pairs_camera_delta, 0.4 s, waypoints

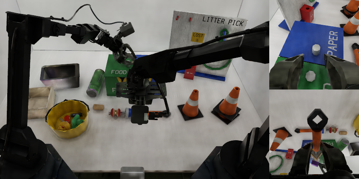R 21 43 714, 2 44 90, -100 -3 3, 20. L 1 -130 901, 73 41 55, 16 68 -72, 40. Camera 697, 0 -72 -70

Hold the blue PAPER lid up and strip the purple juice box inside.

R: position x=+0 y=+0 z=+0 rotation rx=+0.0 ry=-0.1 rz=+0.0 grip=-20 | L: position x=+4 y=-4 z=-5 rotation rx=+0.5 ry=+0.7 rz=-0.3 grip=-1
